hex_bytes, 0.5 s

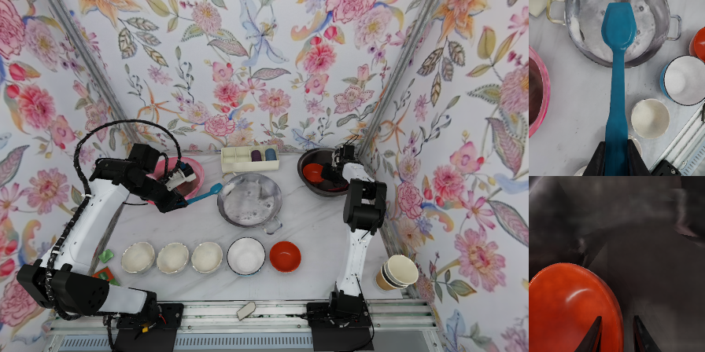R 288 827 693, -21 81 55, 92 35 -17, 30. L -263 617 403, 40 89 23, 64 -9 -76, 19. Camera 872, 0 77 64, 100 0 0

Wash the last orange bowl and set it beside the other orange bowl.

7FD7FC7F68127DF7F7FFF7EE8197F582D806750FFF
